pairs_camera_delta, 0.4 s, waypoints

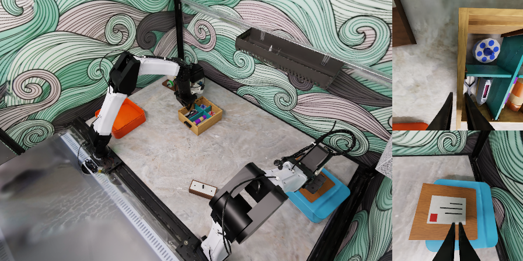R 408 170 770, 60 24 76, 57 54 -62, 8. L -46 -119 1095, 7 59 80, 68 56 -47, 23. Camera 821, 0 -64 -77

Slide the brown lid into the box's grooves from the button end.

R: position x=-5 y=-31 z=+34 rotation rx=-26.2 ry=+15.1 rz=-10.7 grip=-1 | L: position x=+1 y=-36 z=-42 rotation rx=+0.0 ry=+0.4 rz=-0.4 grip=+1
